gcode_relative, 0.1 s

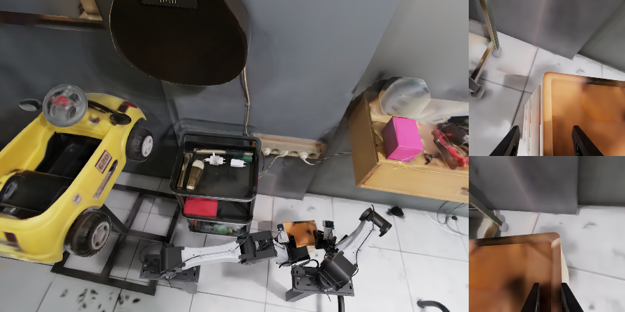R 278 -368 -304, 76 28 -59, 18 -96 -22, 22. L 242 -197 -293, 76 -7 -65, 14 -95 28, 53. Camera -163 36 992, 56 4 -83, 8 -100 1

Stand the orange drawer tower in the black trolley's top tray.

T1 G91 G1 X0.0 Y0.0 Z0.0 A0.1 B0.0 C-0.1 S22.2
T2 G91 G1 X-0.4 Y0.1 Z-2.6 A0.0 B0.0 C0.0 S53.5
